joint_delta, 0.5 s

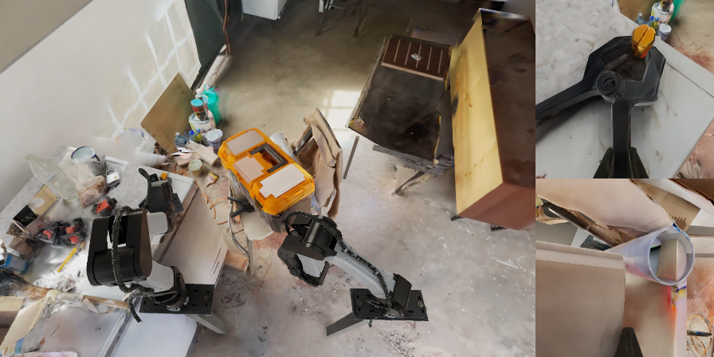R joints 65 153 41 79 67 103, 284 -73 -81, 97 -10 -21, -23 -30 -93, 0. L joints 12 84 22 17 -12 -11, 313 411 28, 63 34 -70, 46 -89 -1, 13. Camera -151 34 910, 54 2 -84, 3 -100 -1

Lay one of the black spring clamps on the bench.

R503489507581511517500 L502512496535525491487
